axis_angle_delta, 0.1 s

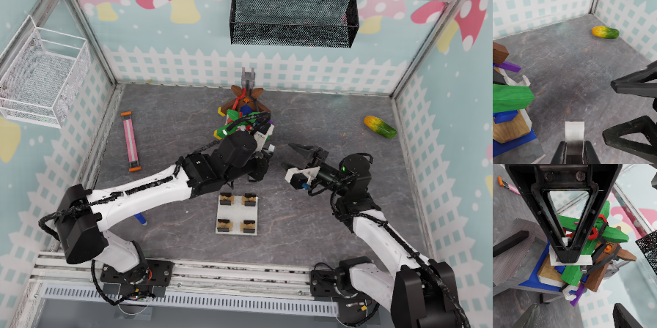R 289 -115 235, 54 83 -10, 50 -23 84, 59. L 287 -53 245, 62 -58 -53, -60 -78 14, 13. Camera -145 -12 944, 49 2 -87, 6 -100 1

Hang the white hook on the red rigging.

right position: 3.1 -3.1 -4.8; rotation: -0.45 0.88 -0.14 16.0; gripper: 6.0
left position: 0.0 1.7 0.5; rotation: 0.44 0.84 -0.32 3.9; gripper: 0.0
